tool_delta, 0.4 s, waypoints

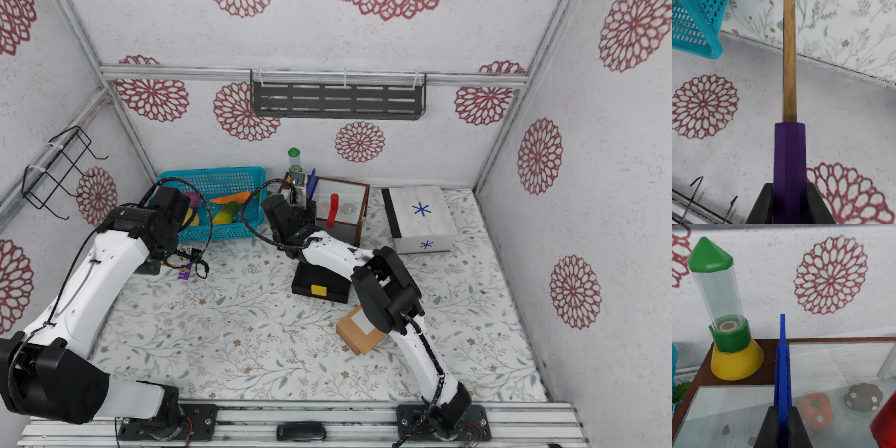R -76 692 673, 19 23 95, 98 2 -20, 5. L -435 633 431, -67 69 29, -1 38 -92, 18. Camera 881, 1 77 64, 100 -2 0

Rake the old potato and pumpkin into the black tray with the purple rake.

R485499505499498498495 L534522474509515465486
